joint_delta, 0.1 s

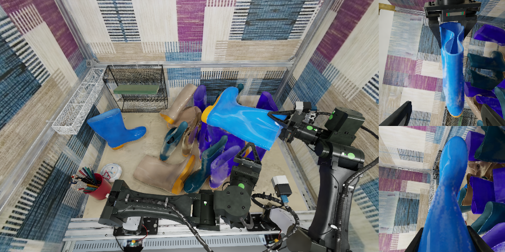R joints -22 59 88 -50 -67 56, 251 -236 456, 68 71 -16, 6 -27 -96, 49. L joints -97 94 93 12 -71 93, 115 -122 453, 90 -43 5, -2 -14 -99, 81. Camera -116 62 876, 63 -2 -77, -3 -100 0

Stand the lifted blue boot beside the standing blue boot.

R498496504529482501460 L500500500500500500499
